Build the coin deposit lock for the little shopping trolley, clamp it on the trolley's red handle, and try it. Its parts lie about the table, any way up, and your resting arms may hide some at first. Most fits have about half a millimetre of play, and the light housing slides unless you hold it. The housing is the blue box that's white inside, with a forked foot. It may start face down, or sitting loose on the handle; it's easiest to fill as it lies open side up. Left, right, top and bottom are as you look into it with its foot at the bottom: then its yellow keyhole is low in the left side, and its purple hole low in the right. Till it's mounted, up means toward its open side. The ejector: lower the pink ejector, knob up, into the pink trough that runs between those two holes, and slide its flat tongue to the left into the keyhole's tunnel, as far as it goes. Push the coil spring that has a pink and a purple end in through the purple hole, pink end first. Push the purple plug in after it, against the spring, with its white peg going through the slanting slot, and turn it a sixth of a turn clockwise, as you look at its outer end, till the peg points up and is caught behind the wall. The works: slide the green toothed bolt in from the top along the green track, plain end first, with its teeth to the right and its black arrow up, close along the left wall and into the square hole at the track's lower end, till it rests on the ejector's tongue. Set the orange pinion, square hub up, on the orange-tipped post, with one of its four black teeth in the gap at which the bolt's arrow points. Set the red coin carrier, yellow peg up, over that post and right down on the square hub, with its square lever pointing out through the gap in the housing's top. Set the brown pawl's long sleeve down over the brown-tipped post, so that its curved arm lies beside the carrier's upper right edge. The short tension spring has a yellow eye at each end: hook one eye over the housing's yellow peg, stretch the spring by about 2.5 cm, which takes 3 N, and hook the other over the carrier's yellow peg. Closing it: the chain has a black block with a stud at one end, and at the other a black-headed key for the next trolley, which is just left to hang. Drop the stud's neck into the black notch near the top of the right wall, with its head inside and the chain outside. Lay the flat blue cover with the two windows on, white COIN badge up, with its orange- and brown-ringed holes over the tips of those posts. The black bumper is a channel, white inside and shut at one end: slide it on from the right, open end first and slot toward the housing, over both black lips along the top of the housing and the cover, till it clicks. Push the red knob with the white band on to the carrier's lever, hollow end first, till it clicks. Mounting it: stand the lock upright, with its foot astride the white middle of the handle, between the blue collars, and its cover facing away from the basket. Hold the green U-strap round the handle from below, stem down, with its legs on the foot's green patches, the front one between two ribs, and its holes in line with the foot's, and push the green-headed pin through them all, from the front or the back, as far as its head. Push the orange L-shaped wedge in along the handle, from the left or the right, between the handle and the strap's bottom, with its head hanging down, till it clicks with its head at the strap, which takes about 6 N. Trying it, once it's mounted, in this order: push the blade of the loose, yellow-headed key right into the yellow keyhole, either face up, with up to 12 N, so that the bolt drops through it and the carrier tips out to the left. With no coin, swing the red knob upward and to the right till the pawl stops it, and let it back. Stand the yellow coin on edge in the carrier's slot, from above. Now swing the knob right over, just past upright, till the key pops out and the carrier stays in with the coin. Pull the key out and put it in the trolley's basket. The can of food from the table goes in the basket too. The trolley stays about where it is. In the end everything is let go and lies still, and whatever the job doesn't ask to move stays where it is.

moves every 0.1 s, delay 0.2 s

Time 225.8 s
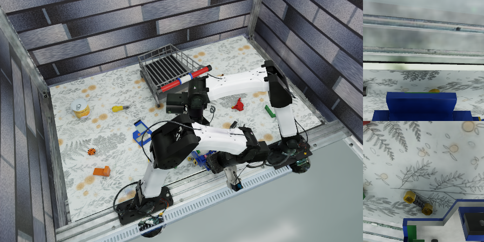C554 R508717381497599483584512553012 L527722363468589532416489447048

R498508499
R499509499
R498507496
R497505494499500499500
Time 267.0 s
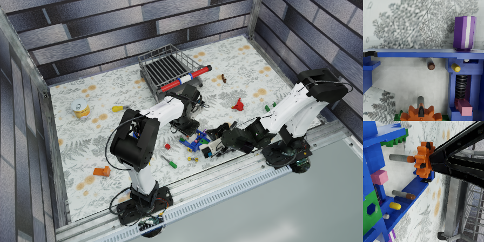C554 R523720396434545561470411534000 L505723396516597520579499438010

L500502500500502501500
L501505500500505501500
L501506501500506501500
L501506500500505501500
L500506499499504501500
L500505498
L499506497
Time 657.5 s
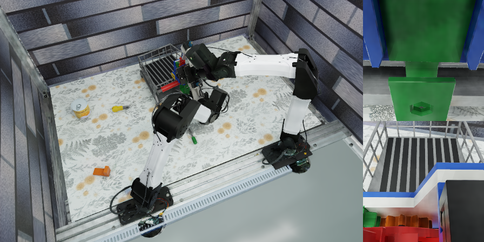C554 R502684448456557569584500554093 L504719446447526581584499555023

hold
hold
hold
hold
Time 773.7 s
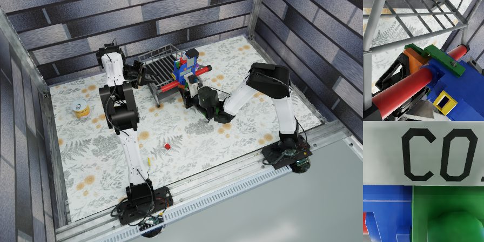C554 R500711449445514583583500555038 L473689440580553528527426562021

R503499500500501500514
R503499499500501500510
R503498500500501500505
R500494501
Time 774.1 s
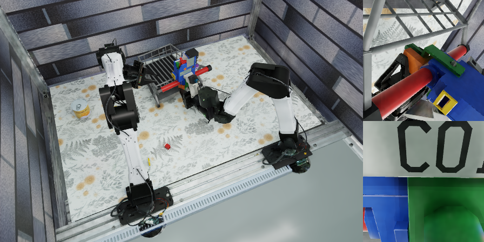C554 R501712449445515582583499555049 L473689440580553528527426562021

R500494501
R499496501
R499498501
hold
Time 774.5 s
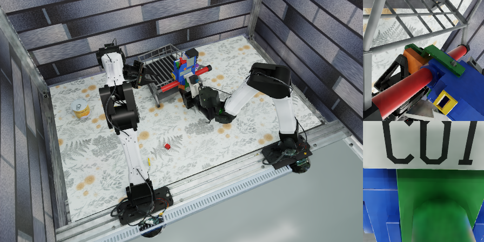C554 R501711449446514583584500555048 L473689440580553528527426562021

hold
hold
hold
R498499500
R498498500
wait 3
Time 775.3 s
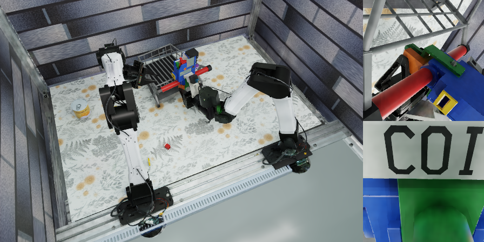C554 R501711449446514583584500555048 L473689440580553528527426562021

hold
R511498489 L503495489496501505513
R521496478 L506489479491501509513
R524497476 L507486476490501509507
R531496488500498497500 L508486473490501510500
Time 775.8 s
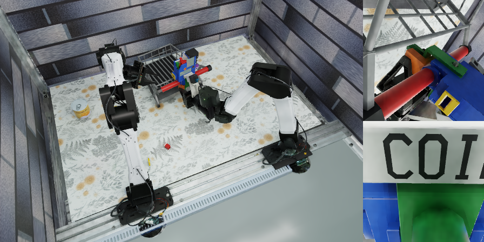C554 R503710447446514583584499555048 L474690438578557526530429564034

R537497503500497495500 L507491469490500511500
R543498509500495493500 L507494467489500512500
R530501507500495493500 L505496473491500509500
R525501507499490489500 L504503470489500510500
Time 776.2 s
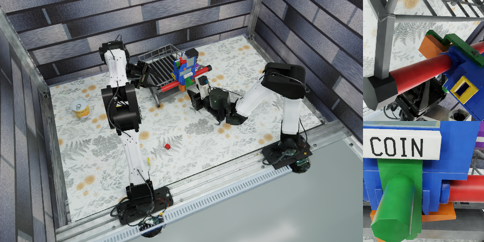C554 R514706446446514583584498555048 L476687432572566520538438569034

R524502508498486484500 L503510466487499512500
R525503508497485483500 L504511465487499512500
R523501509496483481500 L504511461488500515500
R517506505494479477500 L502514459488500517500
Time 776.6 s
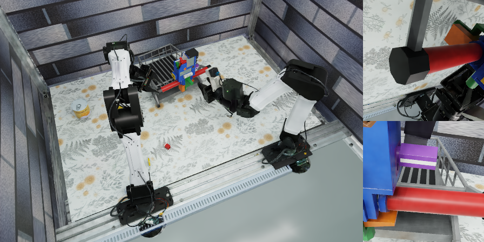C554 R525699453444516581581492558048 L478690424565575511545450574034

R510513500493481479500 L500512466489499514500
R506506500493480481500 L498515466490499515500
R504504499492478480500 L497520465490499517500
R503504498492480483500 L497519467491499515500
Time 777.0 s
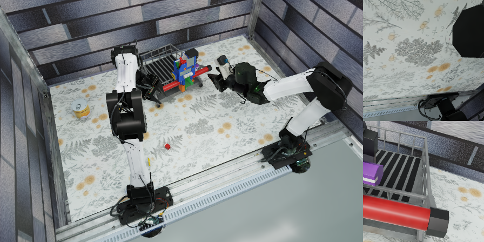C554 R531695457438527574572482567048 L480694414555584502552464577034

R504497498492480484500 L496520469493500516500
R502498494491479484500 L494523471494499517500
R501499493490479485500 L494524470494499517500
R503495494490480487500 L494528472495499516500
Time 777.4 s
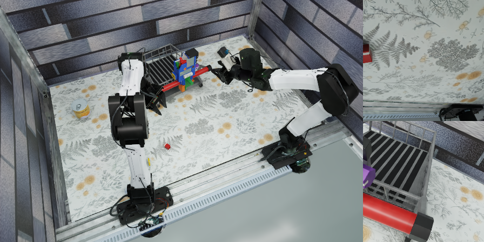C554 R534690461433540563559476577048 L481702403542590492558480579034

R501497490488479488500 L492530475496499516500
R500498490487479488500 L491533476496499516500
R497496488485478489500 L494537482498499513500
R496495485484477489500 L497539488500499510500
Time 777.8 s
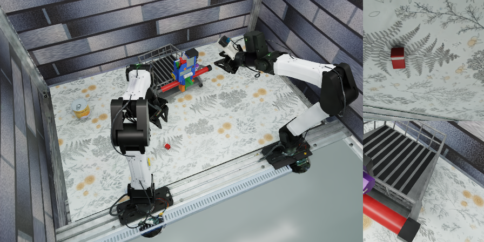C554 R536681463430548552546475585048 L481711394530594484561494579034

R496496484484479491500 L498535493502498507500
R491492479483478492500 L498521499503498505500
R487489475481477494500 L497509504504498504500
R487492476482480495500 L497501504503498503500
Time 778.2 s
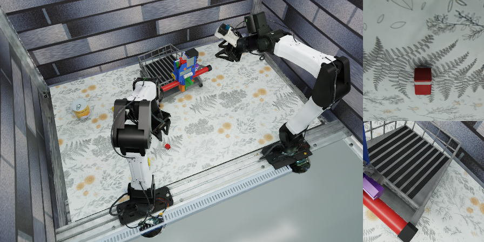C554 R535672463427557536529479593048 L481723389523595481562500579034

R482493473482482497500 L497500500502499502500
R477495470481484498500 L498500497
R472493472481484499500 L498499496
R476497475484487499500 L498499496
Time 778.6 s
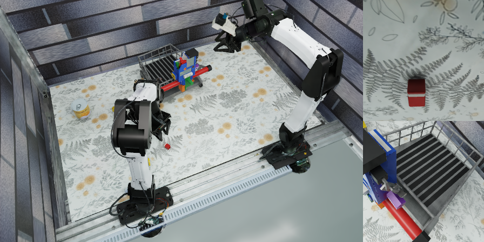C554 R530663461424562520515487598048 L481723391523596484561498579034

R477503477486490499500 L498499497
R479508480487492499500 L499500498
R476507483489493500500
R478507487489495500500
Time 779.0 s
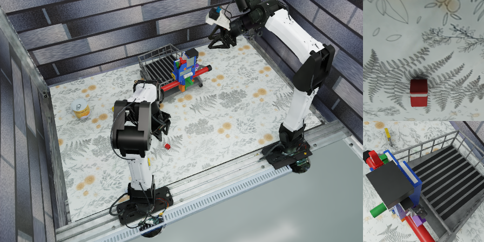C554 R523659456423563509506494600048 L480723390522597485561499579034

R481507489490496500500
R483507491491496500500
R485507492491496500500
R485508492491496500500
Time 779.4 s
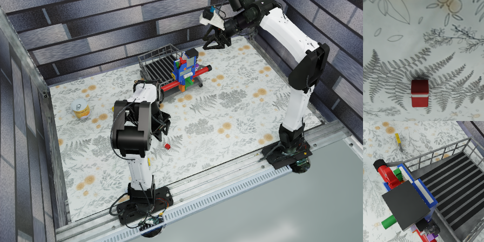C554 R518657454422563505504497600048 L480723390521597485561499579034

R486509492491497500500
R485509491492496500500
R487509492492497500500
R490509494493497500500
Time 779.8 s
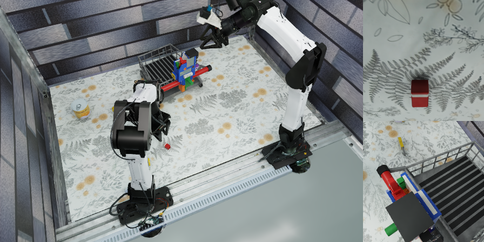C554 R516657453422563503503498600048 L480723390521597485561499579034

R492510495493497500500
R493511496493497500500
R493511496493497500500
R493511496493497500500
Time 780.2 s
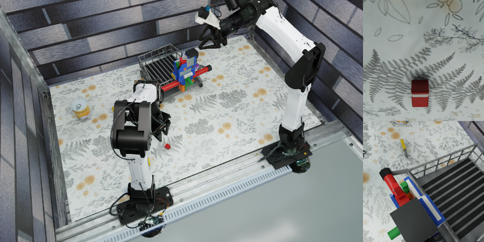C554 R515656452422562503503499600048 L480723390521597485561499579034

R494510496494497500500
R496506496496498500500
R498502496
R500500497
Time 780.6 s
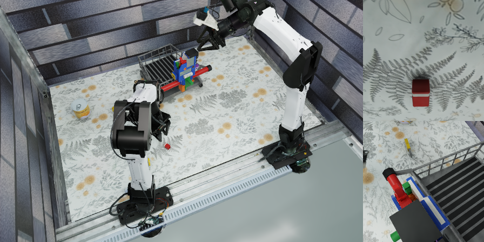C554 R513659452422562498501504600048 L480723390521596485561499579034

hold
hold
hold
hold
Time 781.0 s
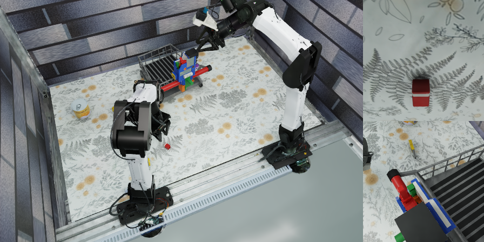C554 R513659451422562497500505600048 L480723390521596485561499579034

L503510502501499500500
L505518503502499501500
L505519504503498501500
L504520506503498501500
L502518507503498500500
L502518505
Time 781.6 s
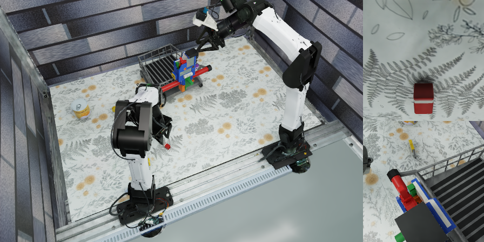C554 R513659451422562497500505600048 L482727389521597485561499579034

L502516504
L502514504
L502512503501499500500
L502512502
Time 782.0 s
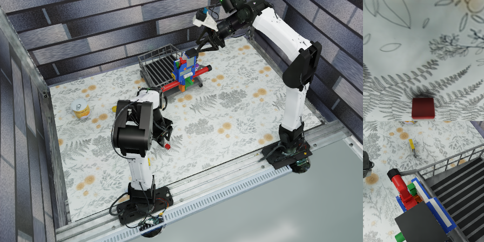C554 R513659451422562497500505600048 L482731388521597485561499579034

L502512501500499501500
L502512500
L501509502
L500507503
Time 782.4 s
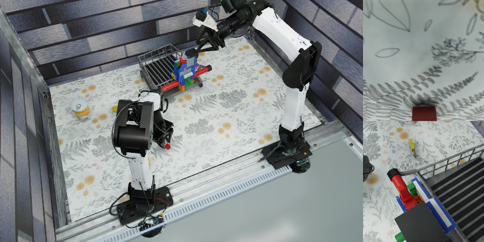C554 R513659451422562497500505600048 L483733387521597485561500579034

L499505504
L499505504
L499505503
L499505503
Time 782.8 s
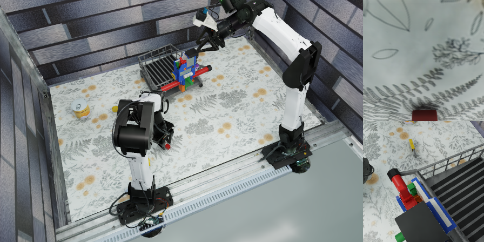C554 R513659451422562497500505600048 L483734387521597485561499579034

L499504502
L499502502
hold
hold
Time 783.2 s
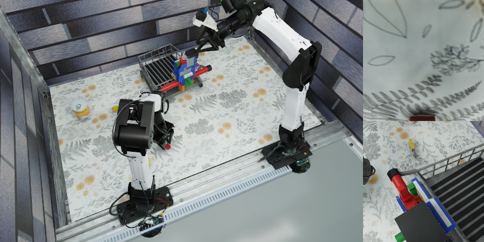C554 R513659451422562497500505600048 L483735388521597485560499580034

hold
hold
L500500500499500500477
L500500500499500500477
L500500500499500500487
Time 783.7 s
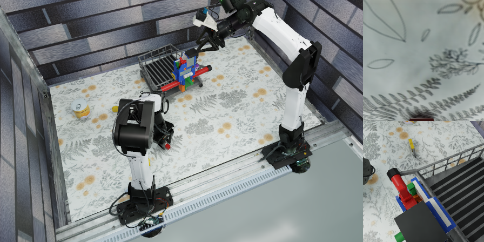C554 R513659451422562497500505600048 L483735388520597485560500580024

L500499500500500499495
L500499500500500500495
L500499500500500500495
L500499500500501500505
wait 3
L500480501
L500461502501501501500
L502452510506505507500
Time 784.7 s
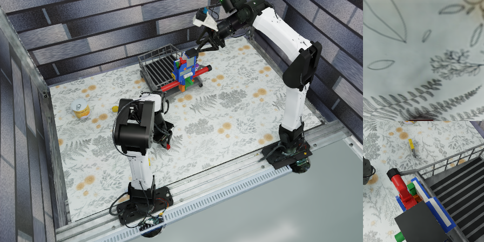C554 R513659451422562497500505600048 L483735388520597484560500580016

L502452514511508512500
L503458514513510516500
L501464516514509518500
L499466519516507518500
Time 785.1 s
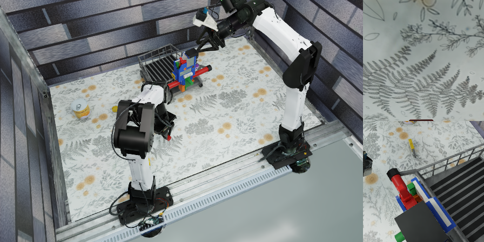C554 R513659451422562497500505600048 L485722393512599492567498575016

L499465523518506518500
L500463525520505518500
L501461527522505518500
L503459528523505518500
